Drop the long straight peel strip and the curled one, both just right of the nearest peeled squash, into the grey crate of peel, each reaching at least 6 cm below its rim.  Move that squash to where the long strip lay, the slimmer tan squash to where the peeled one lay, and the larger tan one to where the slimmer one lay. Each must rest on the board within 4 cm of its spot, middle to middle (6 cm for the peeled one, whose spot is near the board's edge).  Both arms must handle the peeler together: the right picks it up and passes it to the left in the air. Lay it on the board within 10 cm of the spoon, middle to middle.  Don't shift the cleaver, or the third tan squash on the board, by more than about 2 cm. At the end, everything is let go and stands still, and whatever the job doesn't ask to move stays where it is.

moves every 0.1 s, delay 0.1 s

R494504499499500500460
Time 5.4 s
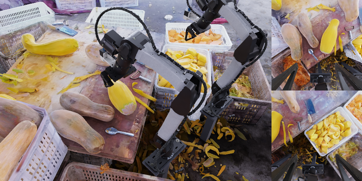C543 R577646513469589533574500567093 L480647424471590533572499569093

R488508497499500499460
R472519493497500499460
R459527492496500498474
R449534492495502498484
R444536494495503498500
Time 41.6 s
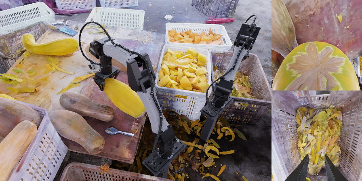C543 R681720565502598522598502479039 L466688460497600501561501579083

R460437489507485503500 L502501498
R448455483506485504500 L502501498
R439465484506484504500 L502501498
R430473484508483503500 L502501498
R428475488510484502500 L501501498
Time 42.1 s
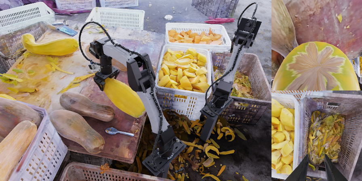C543 R665701558494596529600507496039 L466688460497600501561501579083

R428478489512485501500 L501501498
R430478491513486501500 L502501498
R431479491514487501500 L502501498
R431480491514488502500 L502501498
R431480491513488502500 L502501498
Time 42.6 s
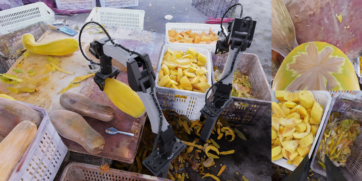C543 R635697549485593534598510517039 L466688460497600501561501579083

R431481491513489503500 L502501498
R431482489513489503500 L501501498
R432484486512490504500 L501501498
R432485484512490504500 L502501498
R434487484512491504500 L502500498
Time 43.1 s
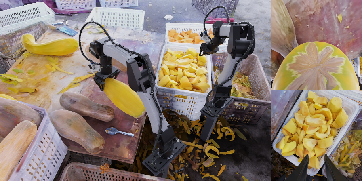C543 R609694541476589540593510535039 L466688460497600501561501579083

R436489482511492503500 L502501498
R438490481512493503500 L501500498
R439491479512494503500 L501500498
R440491478512494503500 L501500498
R441492478512495504500 L502500498
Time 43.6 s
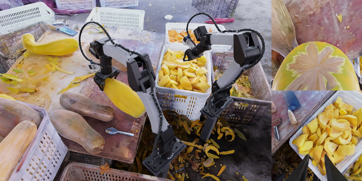C543 R578694527464584541583509555039 L466688460497600501561501579083

R441492478513495505500 L502500498
R441493478513495505500 L502500498
R440491479513496506500 L502500498
R439490480513496507500 L502500498
R439494480512496507500 L501500498
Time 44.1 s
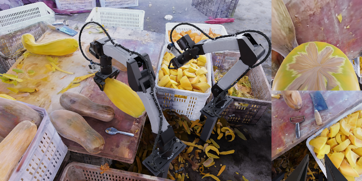C543 R553696511453579540570505571039 L466688460497600501561501579083

R443499484511497506500 L501500498
R446500488511498506500 L502500498
R452501497510500507500 L502500498
R455500503510501508500 L502500498
R460500512509502509500 L501500498
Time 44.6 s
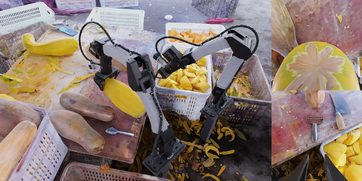C543 R534703500450577539561500579039 L466688460497600501561501579083

R463502517508503510500 L502500498
R467505521507503510500 L502500498
R468507522506503509500 L502500498
R471503520506503509500 L501500498
R473498519506502509500 L502500498
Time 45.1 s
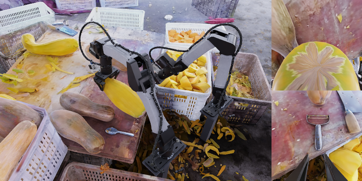C543 R526714502449576541561499579039 L466688460497600501561501579083

R478489517506502509500 L502500498
R482484515506502508500 L502500498
R484483512505502507500 L501501498
R486484510505502506500 L502500498
R487486510504502506500 L502500498
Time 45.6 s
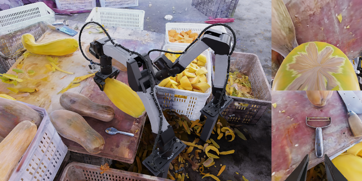C543 R523716504447574542562500579039 L466688460497600501561501579083

R488487510504502505500 L502500498
R490489508504502504500 L501500498
R495493506503501502500 L501500498
R499498503 L502500498
L502500498
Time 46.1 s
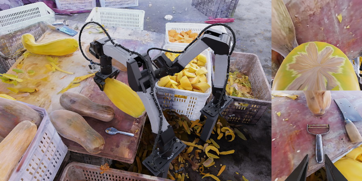C543 R520713506444569545563500578039 L466688460497600501561501579083

L502500498
L501500498
L502500498
L502500498
R502503501 L502500498
R503506502 L501500498
R504512504499499500500 L502501498
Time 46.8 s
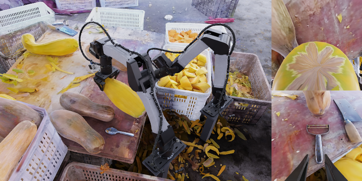C543 R520713506444569546563499578039 L466688460497600501561501579083

R505517503 L502500498
R506517501 L502500498
R505517496498497500500 L501500498
R504515494498497500500 L501500498
R503515494498497500500 L502500498
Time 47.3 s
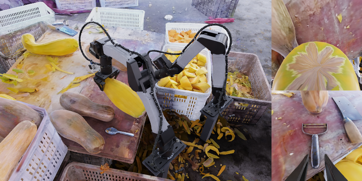C543 R521717509445569547563499577039 L466688460497600501561501579083

R504515494 L502500498
R504515494 L502501498
R505515494 L501500498
R505512494 L502500498
R505509494 L502500498
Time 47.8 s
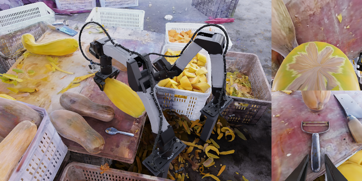C543 R520720509444568546563499578039 L466688460497600501561501579083

R505507494498498499495 L502500498
R505507494498499499495 L501500498
R505508494498499499494 L501500498
R505508494498499499494 L502500498
R505507495498499499494 L502500498
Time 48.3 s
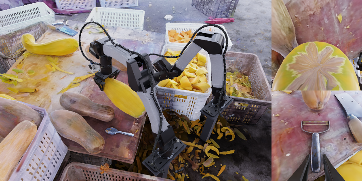C543 R521721509443568546562499578032 L466688460497600501561501579083

R504505496498499499494 L502500498
R504505496498499499494 L502500498
R504505497498500498494 L502500498
R504505498499500498494 L501500498
R504505499499500498495 L501500498
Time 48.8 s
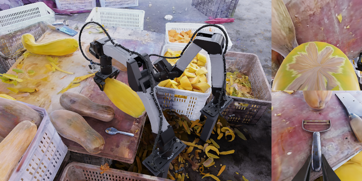C543 R521721508442568545562500579024 L466688460497600501561501579083

R504505499499500498495 L502500498
R504505499499500498507 L502500498
R504505499 L502500498
R504504499 L501500498
R504504499 L502500498
